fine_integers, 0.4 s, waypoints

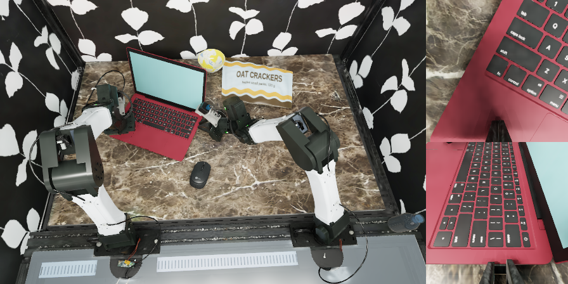R 404 67 16, 34 79 -51, 92 -40 -1, 12. L 404 350 25, 36 4 -93, 10 -99 -1, 0. Camera -97 47 858, 46 -2 -89, -4 -100 0
40429,6704,1603,-19560,-12758,-11041,1231,40387,35039,2518,-30588,-1541,-5780,0

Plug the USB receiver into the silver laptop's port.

40186,6089,2044,-19533,-12760,-11051,3584,40206,34951,2031,-30735,-1507,-5518,0
